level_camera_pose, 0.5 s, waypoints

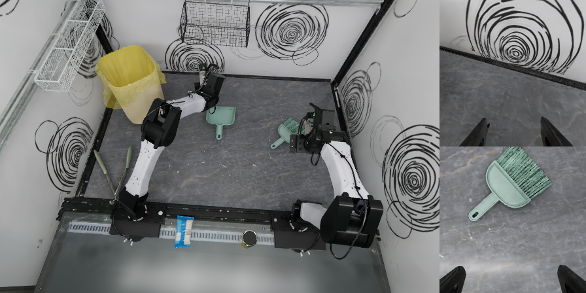R 331 805 444, 3 91 42, 100 0 -6, 92. L -73 842 800, -25 43 87, 96 -1 28, 50. Camera 945, 1 88 48, 100 -1 0
R583701361503591542600500494092 L482711450475543587596499528050

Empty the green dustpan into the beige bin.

done
